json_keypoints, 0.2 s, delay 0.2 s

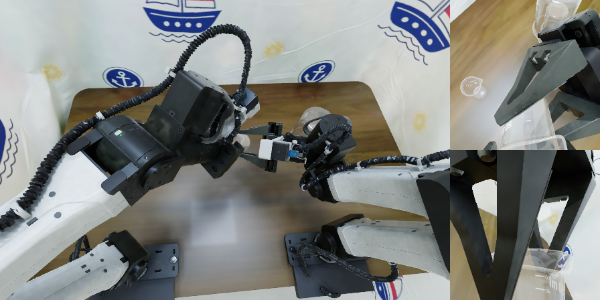R 215 -10 180, 17 98 0, 83 -15 54, 40. L 201 4 204, 39 -54 -74, -80 -60 2, 48. Camera -7 50 607, 43 -8 -90, -8 -100 5
{"right": {"points": [194.2, -128.6, 180.3, 190.1, -6.0, 163.9, 240.1, -14.9, 196.8]}, "left": {"points": [154.0, 69.0, 292.9, 173.5, -16.6, 204.3, 227.8, 23.9, 203.1]}}

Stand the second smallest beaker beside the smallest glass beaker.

{"right": {"points": [193.5, -132.7, 181.1, 178.5, -8.1, 157.5, 250.3, -20.9, 204.8]}, "left": {"points": [153.9, 69.0, 292.3, 191.0, -3.2, 203.2, 210.0, 10.9, 202.7]}}
